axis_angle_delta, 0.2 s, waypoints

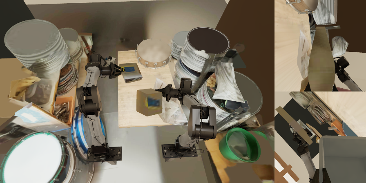R 337 -110 166, 33 92 -21, -68 8 -73, 6. L 479 99 203, 18 -94 -29, -2 -30 96, 20. Camera -146 31 964, 52 -2 -85, -5 -100 -1

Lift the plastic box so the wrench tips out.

right position: -0.7 -0.3 -0.2; rotation: 0.39 0.89 -0.22 11.6; gripper: 0.0
left position: 0.0 0.0 0.0; rotation: -0.06 0.98 0.20 0.3; gripper: 0.0
